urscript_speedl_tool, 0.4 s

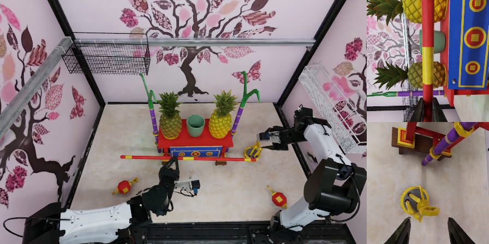R 370 713 469, -51 80 32, -3 -39 92, 50. L -29 644 339, 26 1 97, -3 100 0, 12. Camera 880, 0 77 63, 100 0 0

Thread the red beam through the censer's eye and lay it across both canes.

speedl(in_tool([0.001, -0.002, 0.031, -0.01, 0.00, 0.00]), a=5) # right
rq_move(117) # right
speedl(in_tool([0.000, 0.000, 0.000, 0.00, 0.00, 0.00]), a=5) # left
rq_move(255) # left
